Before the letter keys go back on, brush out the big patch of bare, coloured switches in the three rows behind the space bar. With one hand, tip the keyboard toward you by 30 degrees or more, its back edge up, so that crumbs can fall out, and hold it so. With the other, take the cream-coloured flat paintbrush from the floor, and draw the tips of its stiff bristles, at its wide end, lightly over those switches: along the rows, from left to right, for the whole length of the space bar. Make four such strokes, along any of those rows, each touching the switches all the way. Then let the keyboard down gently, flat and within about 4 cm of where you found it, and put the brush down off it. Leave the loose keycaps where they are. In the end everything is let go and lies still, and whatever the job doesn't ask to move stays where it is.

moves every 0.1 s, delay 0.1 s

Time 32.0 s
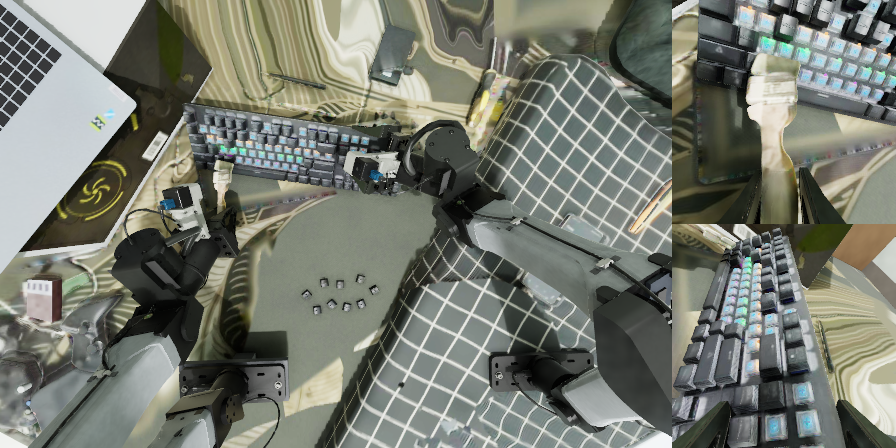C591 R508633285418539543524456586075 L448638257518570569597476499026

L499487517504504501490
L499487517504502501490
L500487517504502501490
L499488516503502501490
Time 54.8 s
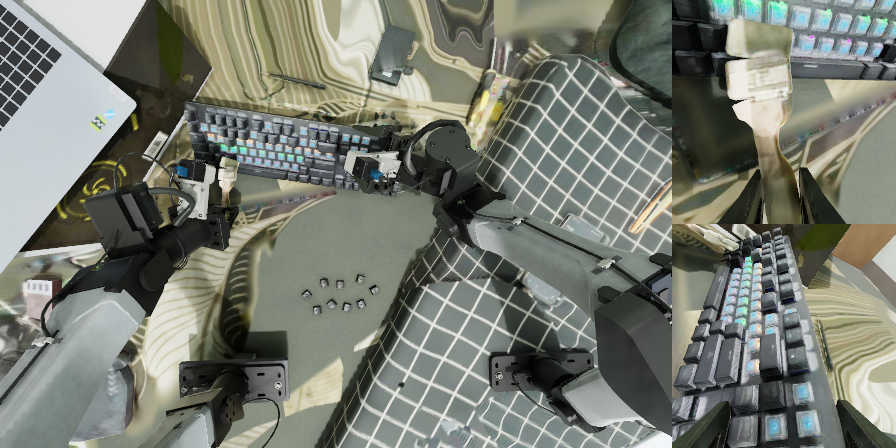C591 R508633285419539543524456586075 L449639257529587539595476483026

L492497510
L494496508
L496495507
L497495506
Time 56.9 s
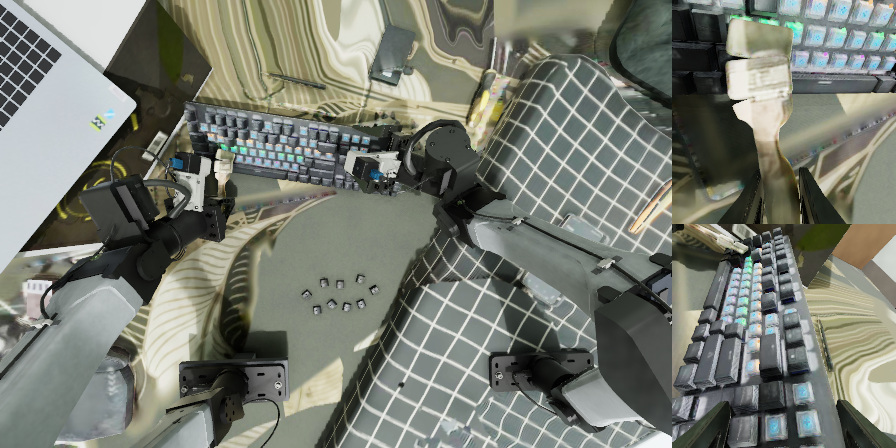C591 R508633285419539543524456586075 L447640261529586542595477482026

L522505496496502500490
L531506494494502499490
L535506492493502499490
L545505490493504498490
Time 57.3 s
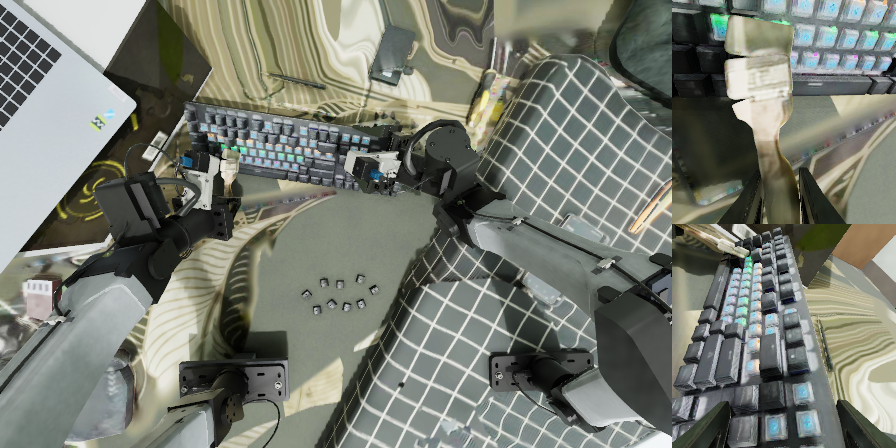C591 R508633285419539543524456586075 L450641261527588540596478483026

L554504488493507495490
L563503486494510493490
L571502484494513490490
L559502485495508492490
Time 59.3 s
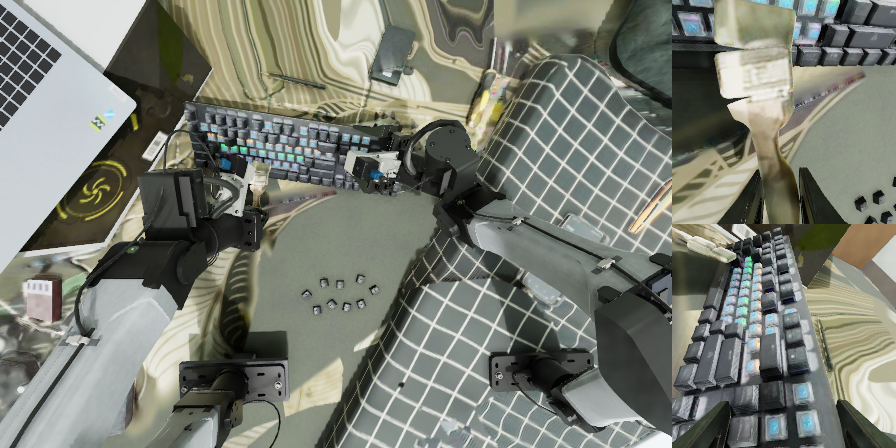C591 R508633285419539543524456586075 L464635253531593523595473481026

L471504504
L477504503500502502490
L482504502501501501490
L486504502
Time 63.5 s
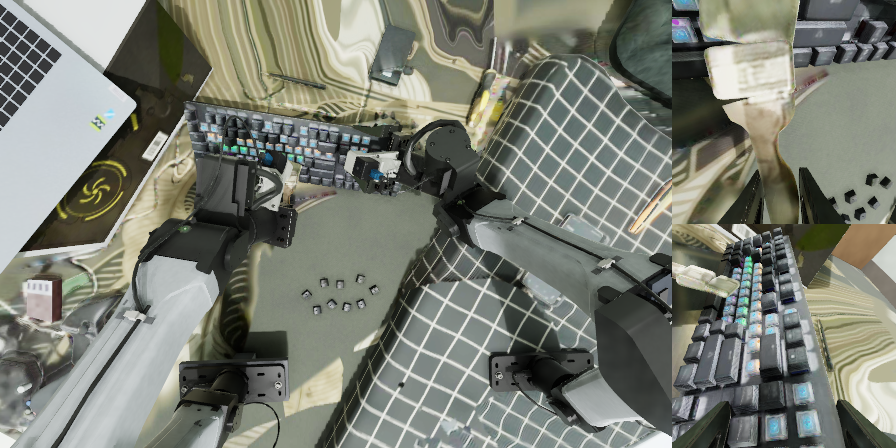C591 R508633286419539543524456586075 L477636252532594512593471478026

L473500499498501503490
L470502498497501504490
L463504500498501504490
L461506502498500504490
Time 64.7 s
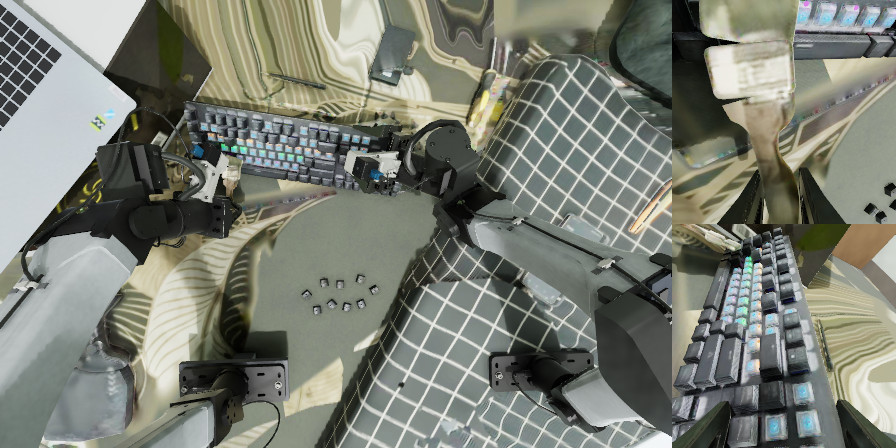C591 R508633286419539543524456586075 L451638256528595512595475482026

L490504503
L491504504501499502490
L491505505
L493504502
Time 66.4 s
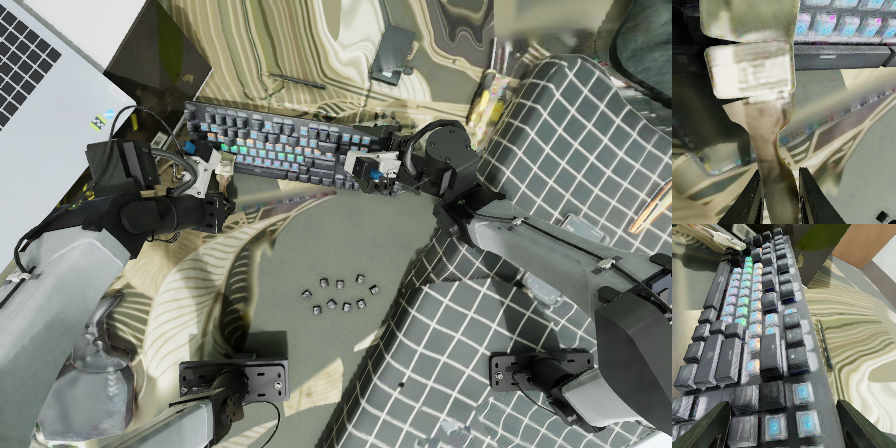C591 R508633286419539543524456586075 L448639258527595514595476482026

hold
hold
hold
hold
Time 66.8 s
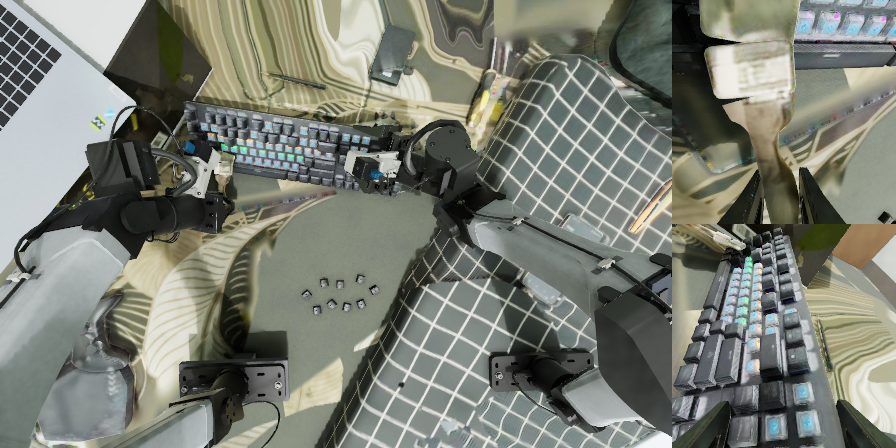C591 R508633286419539543524456586075 L447640258526596514596477482026

hold
L501502501
L502504502500499500490
L502506504
L503506504500498501490
L504505502
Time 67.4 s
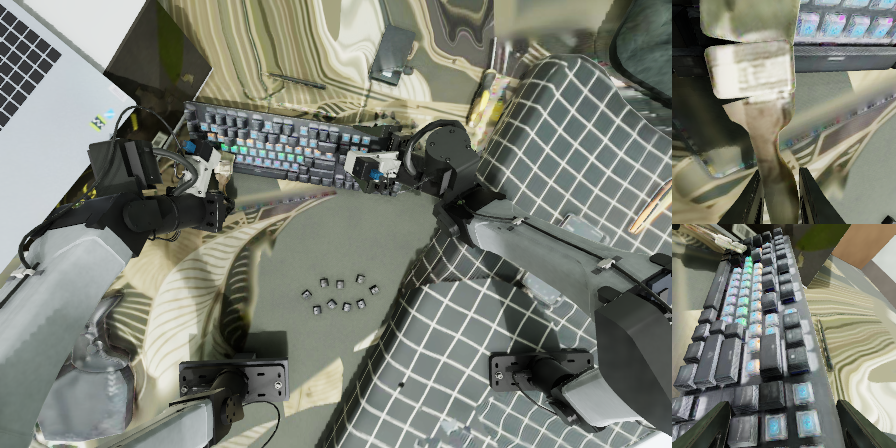C591 R508633285419539543524456586075 L447641259525596515596477482026

L504504501
L515503499498500499490
L524502498497502498490
L535502496496503497490
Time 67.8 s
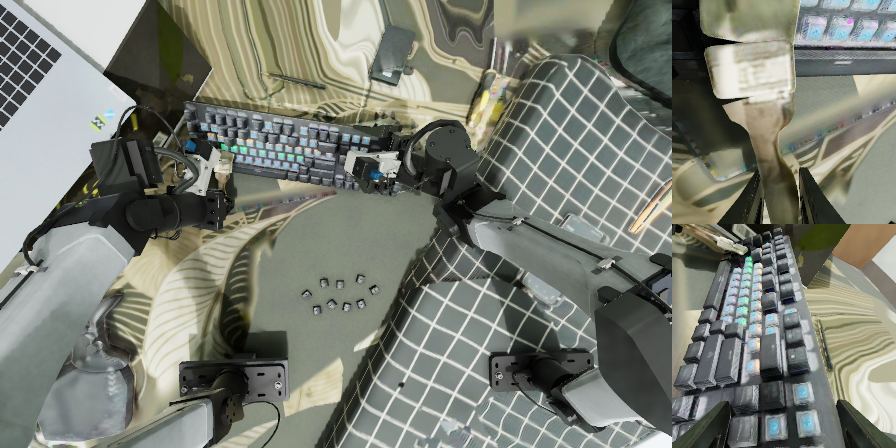C591 R508633285419539543524456586075 L447641260524596515596479484026

L545502495495504496490
L554501492495506493490
L563501490495509491490
L560500490496507491490
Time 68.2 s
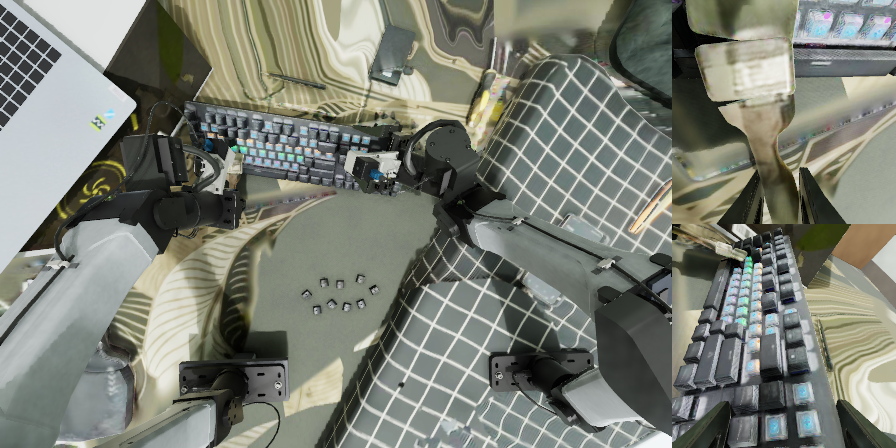C591 R508633286419539543524456586075 L454642259520597511597481484026

L555500490496505492490
L552500489496504492490
L549500489496502493490
L540501490496500494490
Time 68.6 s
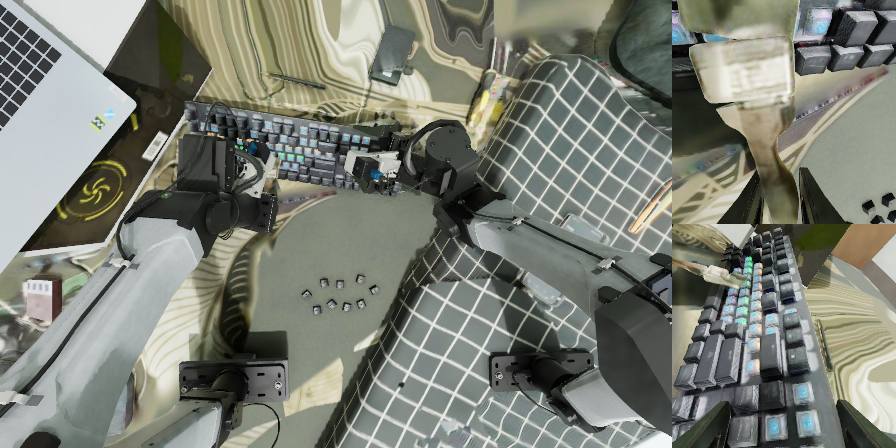C591 R508633286419539543524456586075 L470642256526596506594476476026

L537501490496499494490
L531502491497499495490
L529502491497500495490
L524488497502501495490
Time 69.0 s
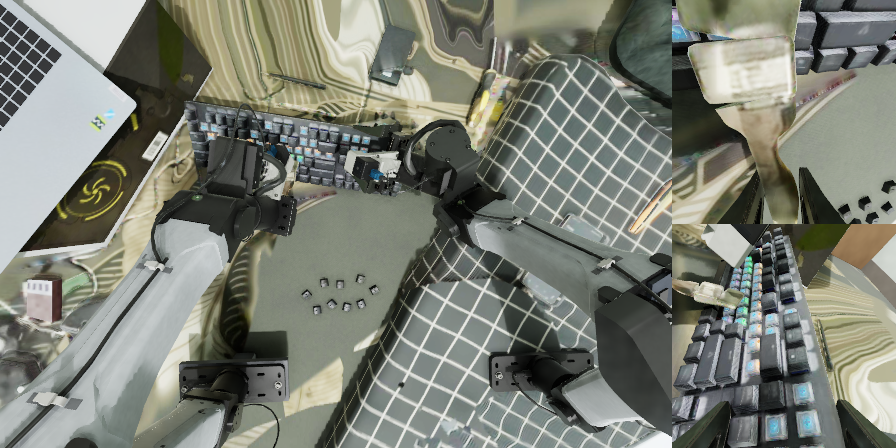C591 R508633286419539543524456586075 L477642255527596505594475478026

L520474504508502494490
L519472504508503493490
L509477491502501499490
L500487477493499506490
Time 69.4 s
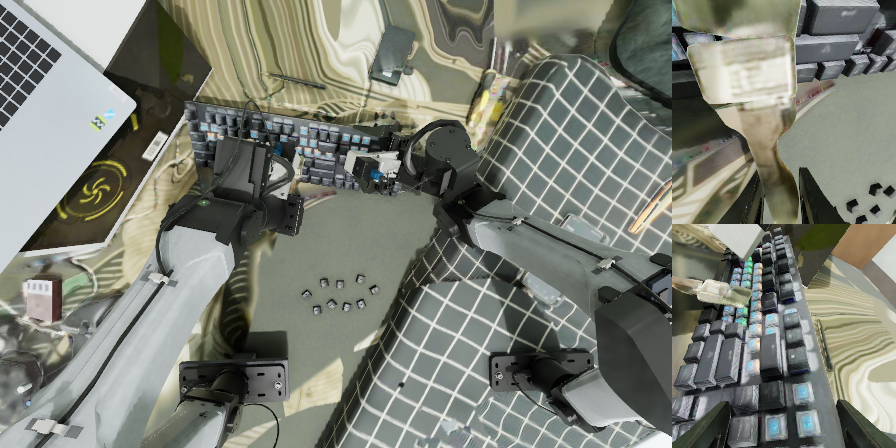C591 R508633286419539543524456586075 L481638256529595509594474477026

R500501502498500500490 L495494467488498512490
R501502503496500501490 L492495469488497514490
R501504506492500501490 L489494473490496516490
R501506508488500502490 L488494474490495516490
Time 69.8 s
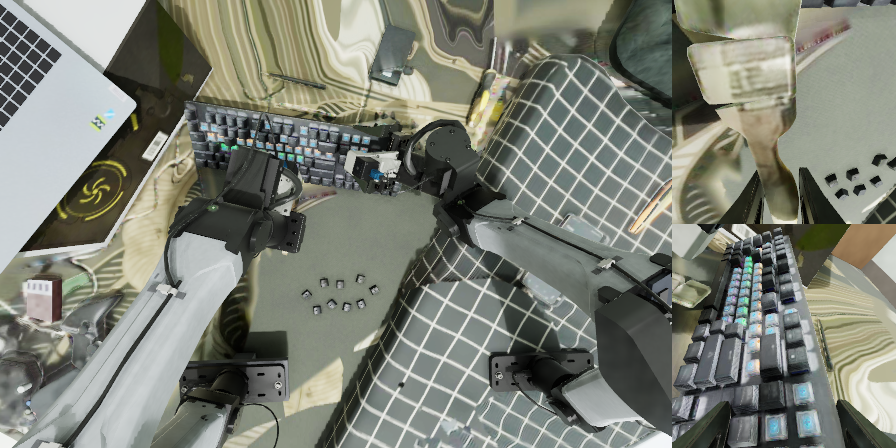C591 R508633286419540543524456586075 L479638244518598493596481480026

R501509511484500504490 L489499475491495516490
R502512512480500505490 L490504478492495515490
R502515513477500506490 L493515486495496511490
R502515512477501507490 L495525490496496507490
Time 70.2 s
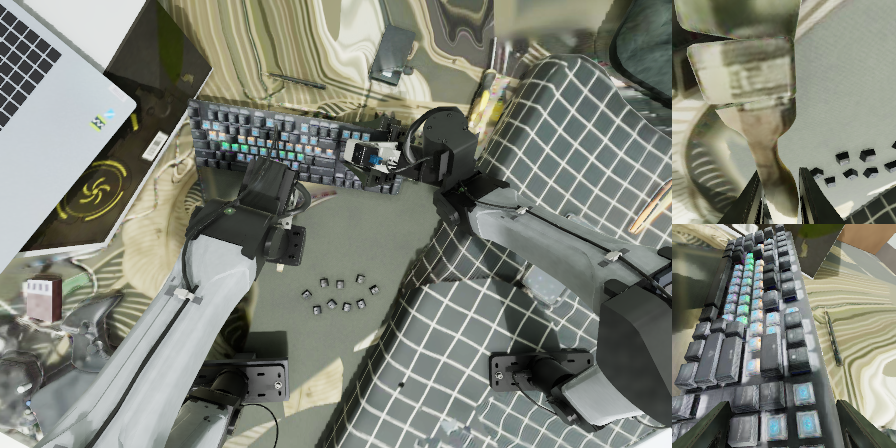C591 R509635288419545537524467591074 L476638237504598482598493484026

R502512509482501506490 L496523490497497505490
R502513508481501506490 L496522487497498504490
R502516509479501506490 L497521487497498503490
R502513507481501506490 L498517487497498503490
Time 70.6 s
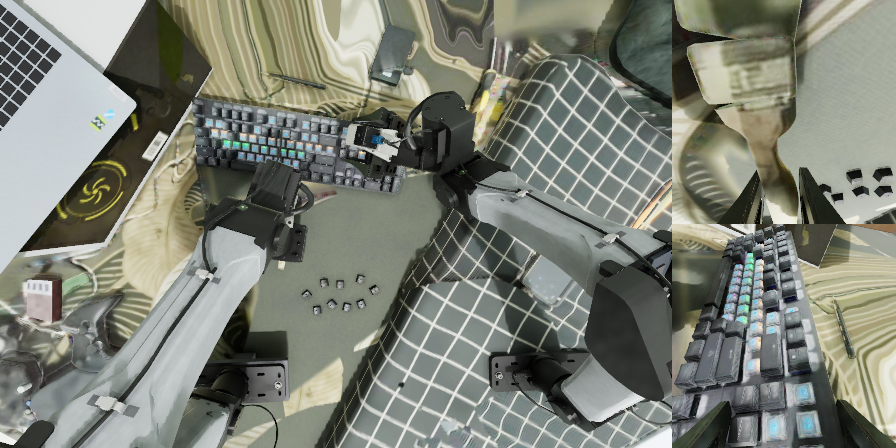C591 R509638290418548530524482595074 L475644237502598482599495485026

R502514506481502506490 L497511486496499503490
R502515506480502506490 L498505487497499503490
R501513505482502506490 L498504489497499503490
R502513504483502506490 L498504489497499502490
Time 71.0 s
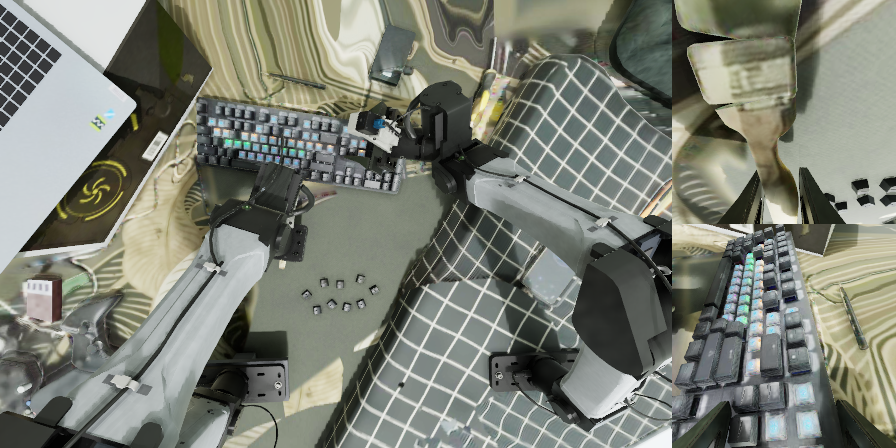C591 R509641292416550524524494597074 L475646237501598482599496486026

R502513504482502505490 L498504489497499502490
R502513503483502505490 L499504489497499502490
R501512503483502505490 L499504489497499502490
R501513502483502504490 L499504489497499502490
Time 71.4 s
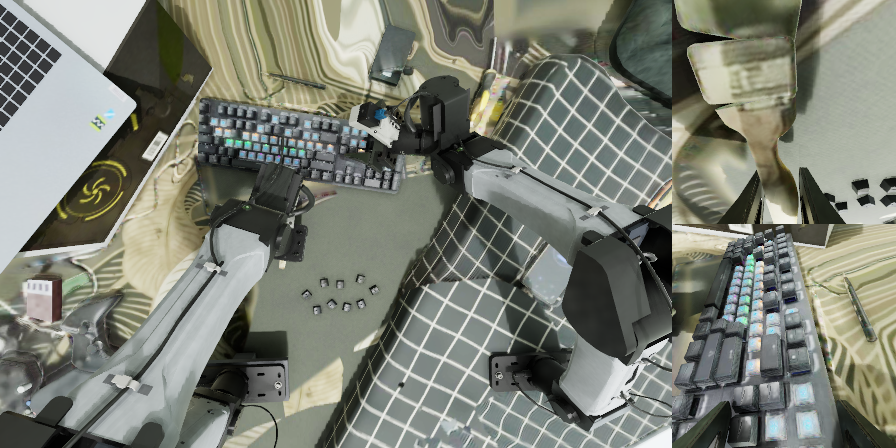C591 R509644293415550519524504597074 L475646237501598482599496486026

R501512502483502504490 L498504489497499502490
R502511502485502504490 L498504489497499502490
R501509501487502503490 L499504490498499502490
R501507500489503503490 L499504491498499502490
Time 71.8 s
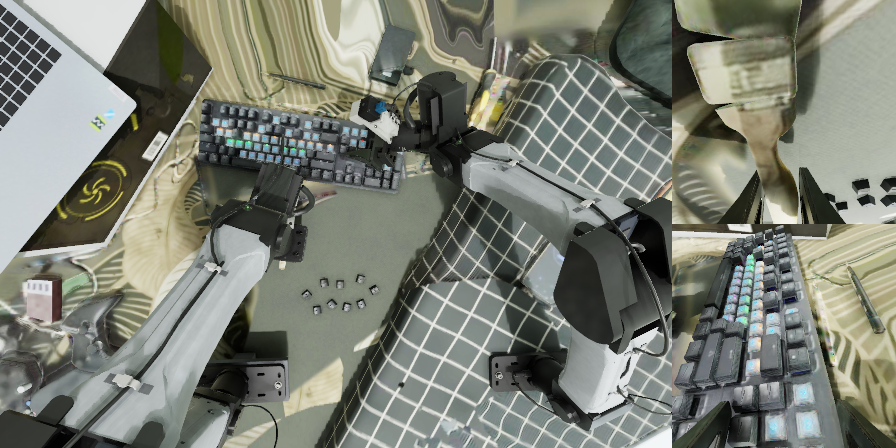C591 R509646293415550515524512596074 L475647236501598481599496486026

R501506500490503503490 L499503491498499502490
R501506500490503503490 L498503492
R501505500491502503490 L498503492
R501506500491502503490 L498503492
R501505500491502503490 L498503492
R501505500491503503490 L498503492
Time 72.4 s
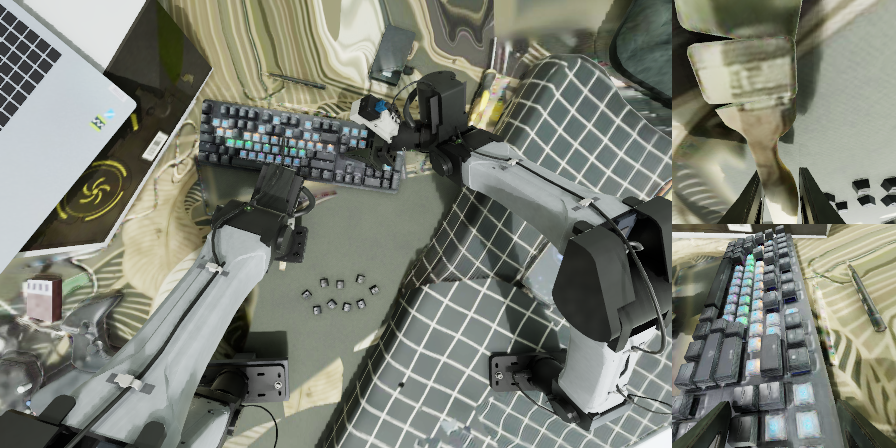C591 R509646293414550515524513596074 L475647236501598481599496486026

R501505500491503503490 L499502494
R501506500490503503490 L500501497
R502506500490502503490
R501506500491502503490
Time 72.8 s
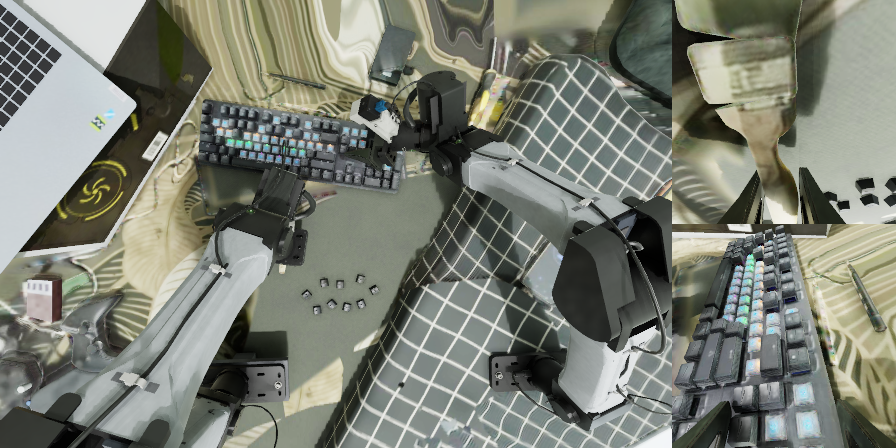C591 R509646293414550515524513596074 L474647234500598479599498486026

R501505500491502503490
R501505500490503503490
R501508500488503503490 L500499500500500500537
R501510501486502503490 L500498500500500500537
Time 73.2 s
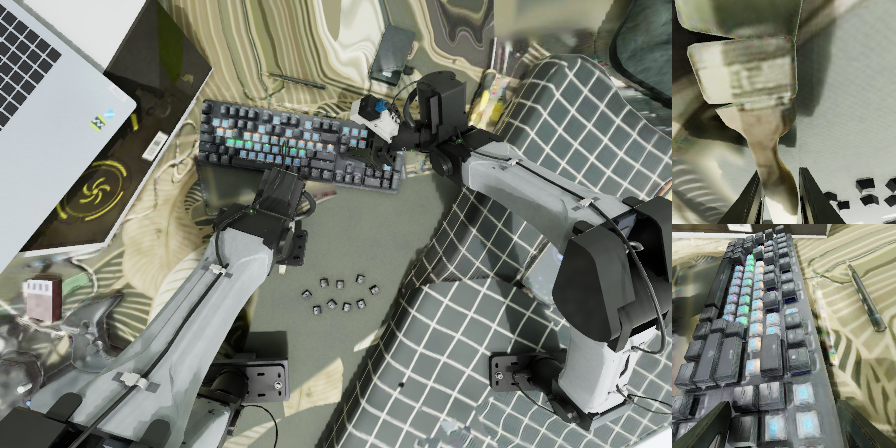C591 R509646293414550515524513596074 L474647234499598479599498487030

R501509501486502503490 L500498500500500500528
R501507500488503503490 L500497500
R501505500490503503518 L500483501
R501505500490503503518 L500469501
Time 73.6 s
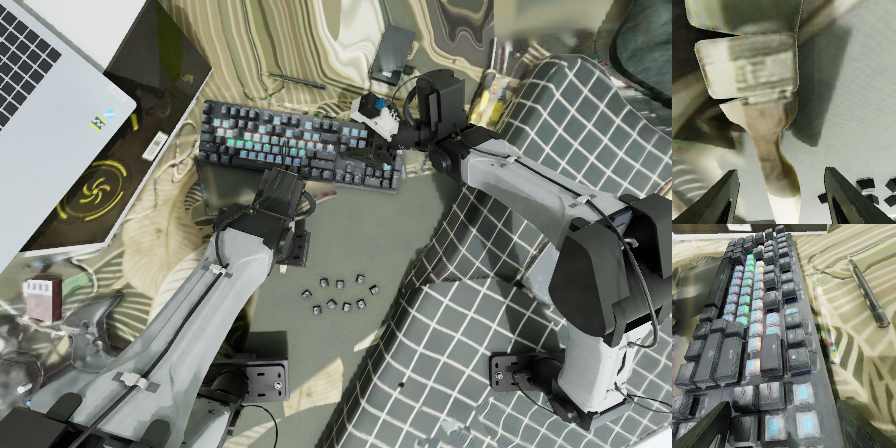C591 R509647294414550513524516596076 L474647234499598479599498487061

R502505500490503503513 L502457505
R504505502490503503500 L505449516507500498500
R504492506492503504500 L506447519508500497500
R503478509494503505500 L505448516507500497500
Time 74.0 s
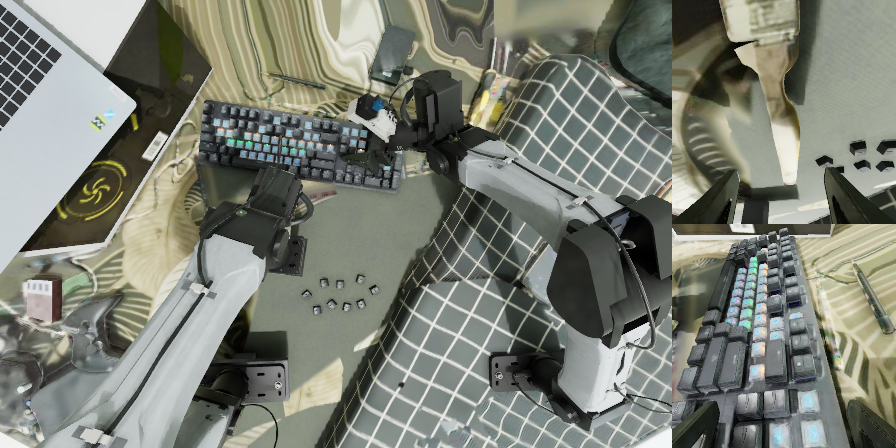C591 R508646293414549513523515596091 L473637231498597474599499487061

R502463511497503506500 L504449514507500498500
R501448513499503507500 L504449513507500498500
R501435514501503508500 L504460514508500497500
R501428514503503509500 L505470516509500497500
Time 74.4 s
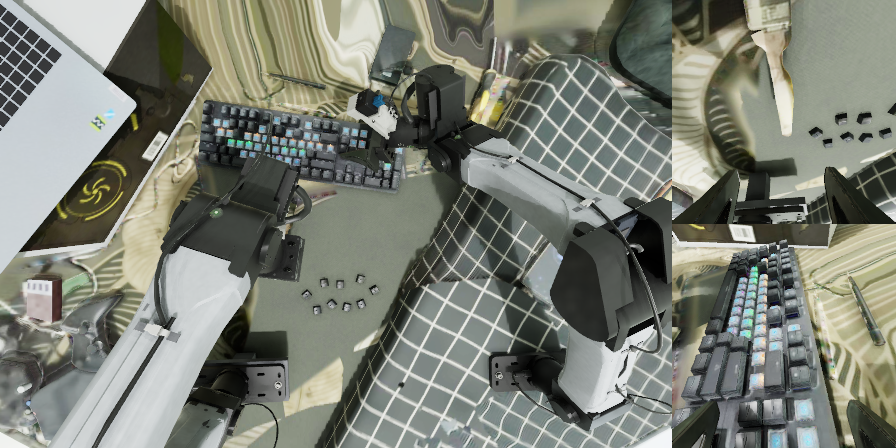C591 R507641295413547514522513597091 L474624232498597475599499487061

R502439512501503508500 L504479513508500497500
R503448509499503508500 L502486508505500498500
R504456507498503507500 L502489506504500498500
R505459506497503506500 L501491505503500499500
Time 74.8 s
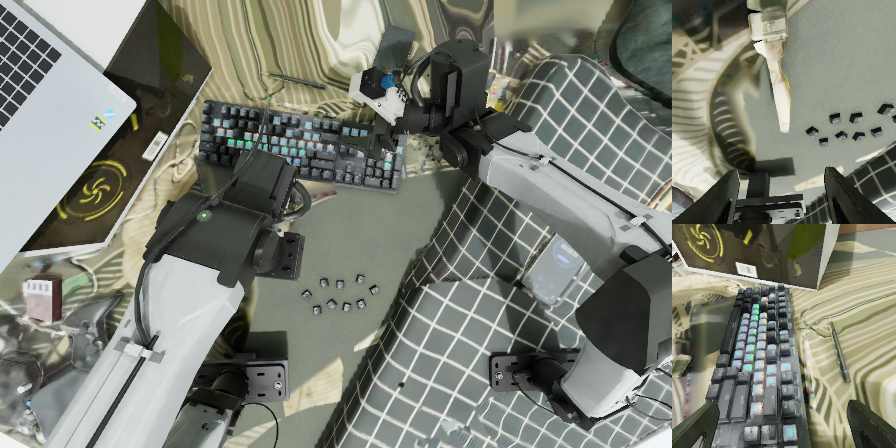C591 R506626297411542518522504597091 L474621234499597478599498487061

R505461506497503506500 L501492504
R506474505494502505500 L501492504
R506487504492503504500 L501492504
R507495503491503503500 L501492504
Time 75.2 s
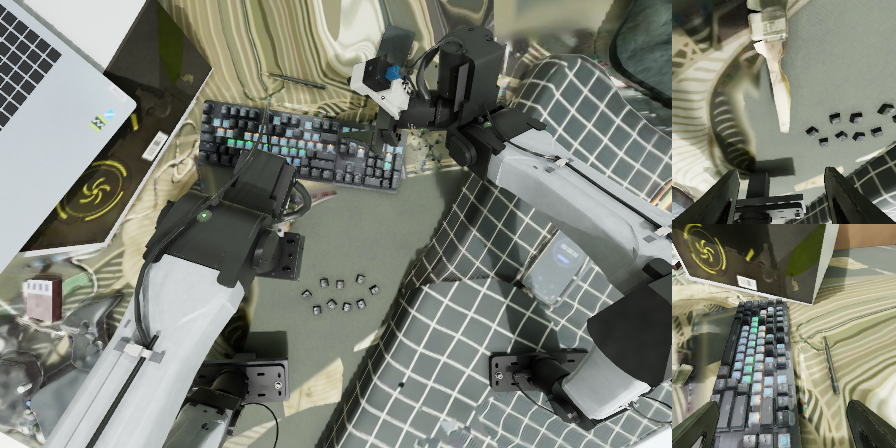C591 R505619298410539520522501598091 L474621234499597478599498487061

R507498503490503503500 L501492504
R507501503490503503500 L501492504
R507504502489503502500 L501492504
R507507502489503502500 L501492504
R507508502489503502500 L501493504
R507508502489503502500 L501494504
R507508502489503502500 L501496503
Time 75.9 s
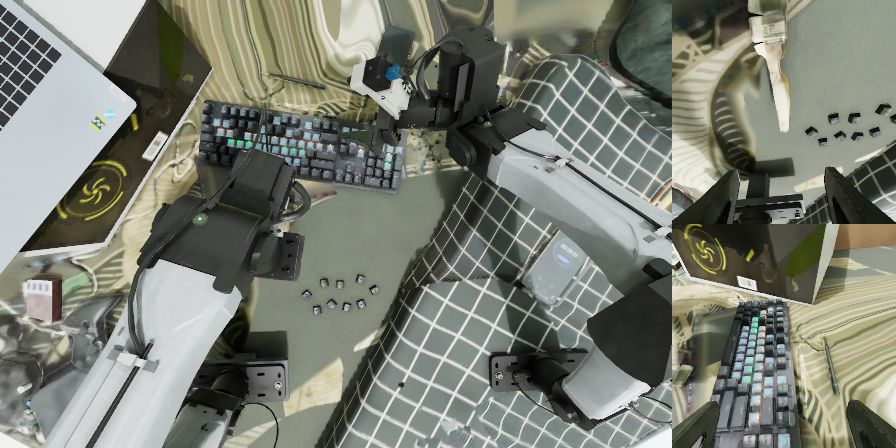C591 R505619298410539520522501598091 L474620234499598479599498487061

R507508502489503502500 L500497502
R507507502489503502500 L500497502
R507508502489503502500 L500497502
R507508503490503502500 L501497502
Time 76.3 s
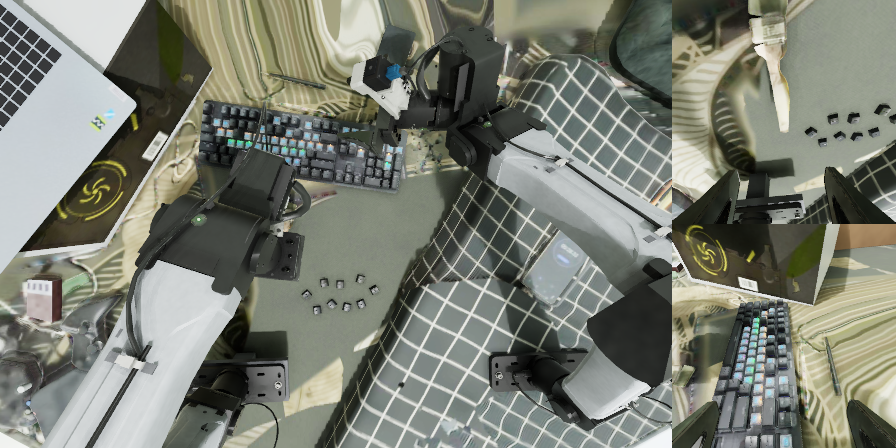C591 R505619298410539519522502598091 L474620234499598480599498487061

R507508503491503501500 L501497502
R507508503491503501500 L500498502
R507508503492503501500 L500497502
R507508503492503501500 L500497502
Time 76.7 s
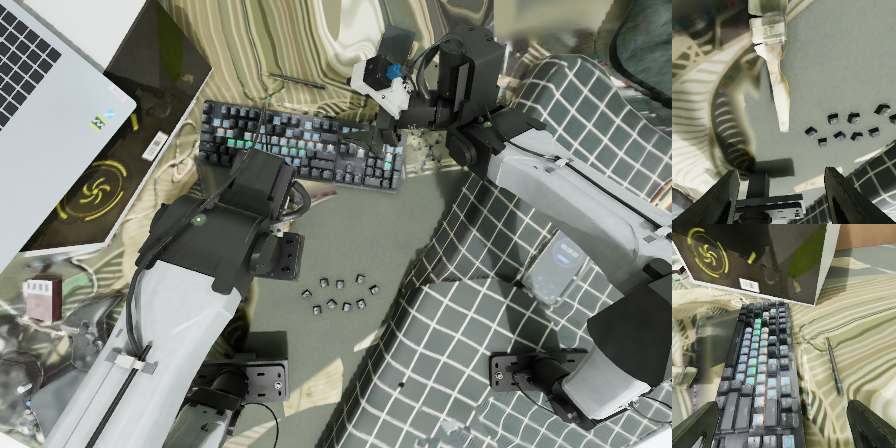C591 R505619298410538519521504598091 L474620234499598480599498487061

R507508503492503501500 L501498502
R507508503492503501500 L501498502
R507509503492503501500 L500497502
R507509503492503501500 L500497502
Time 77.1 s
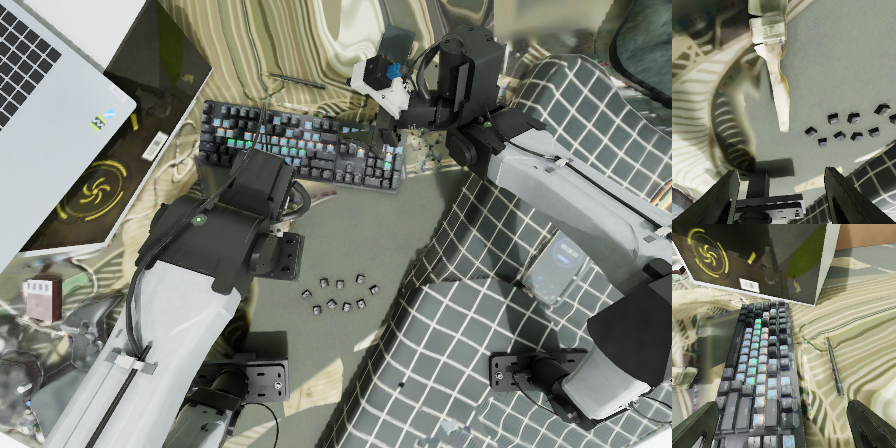C591 R505619298409538518522504598091 L474620234499598480599498487061

R507508503492503501500 L500498502
R507509503492503500500 L501498502
R507509503492503500500 L501497502
R507508504492503501500 L500498502
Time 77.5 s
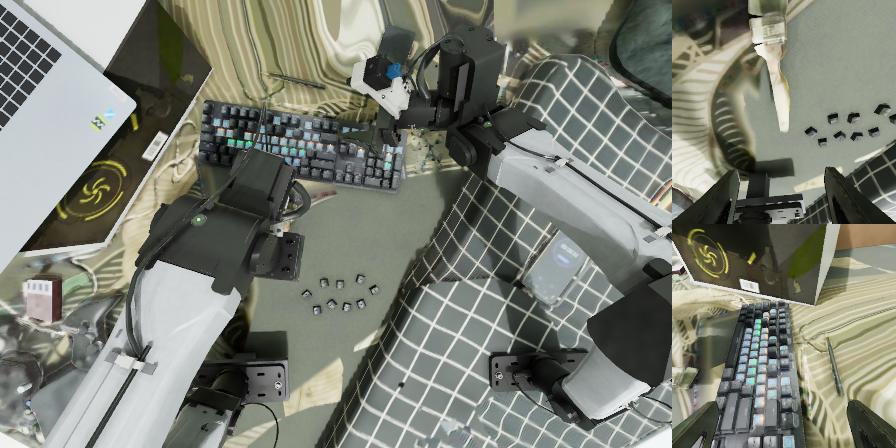C591 R505619298409538518522504598091 L474620234499598480599498487061

R507508504492503501500 L500497502
R507509503492503500500 L501498502
R507509503492503500500 L501498502
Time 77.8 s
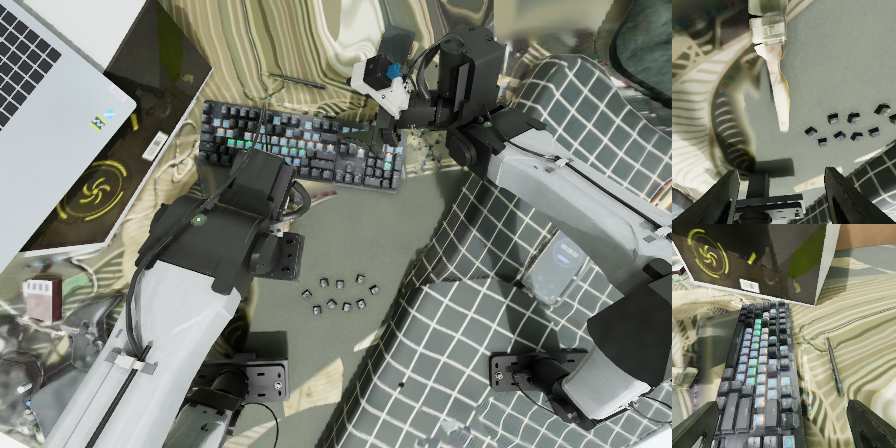C591 R505619298409538518522504598091 L474620234499598480599498487061

R507508504492503501500 L500498502
R508508504492503501500 L500498502
done
